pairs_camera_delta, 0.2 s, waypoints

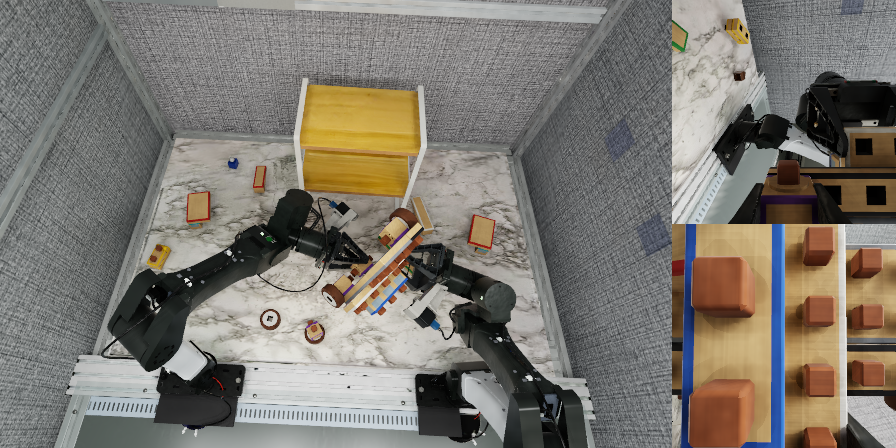R 124 67 742, -93 -36 -5, 21 -41 -89, 63. L 53 80 808, 93 35 8, 22 -39 -89, 31. Camera 981, 2 -48 -88

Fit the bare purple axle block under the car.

R: position x=+10 y=-22 z=-13 rotation rx=+5.0 ry=-0.5 rz=+7.7 grip=-41 | L: position x=+7 y=+25 z=-11 rotation rx=-2.1 ry=+3.1 rz=+4.8 grip=-31
